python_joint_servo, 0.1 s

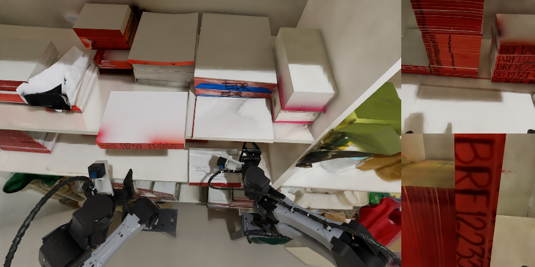R joints 45 49 5 33 43 -84, 262 -127 163, 99 3 -14, 14 3 99, 83. L joints -37 4 57 -83 -38 -20, 91 292 279, 92 8 -39, 9 -100 1, 82. Camera -96 39 887, 48 1 -87, 5 -100 1
right.servo_j([0.792, 0.852, 0.082, 0.581, 0.750, -1.463])
right.gripper.move(0.083)
left.servo_j([-0.653, 0.072, 0.999, -1.442, -0.668, -0.346])
left.gripper.move(0.082)

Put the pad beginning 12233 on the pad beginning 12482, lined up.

right.servo_j([0.792, 0.851, 0.080, 0.585, 0.750, -1.463])
left.servo_j([-0.690, 0.084, 1.040, -1.439, -0.725, -0.328])
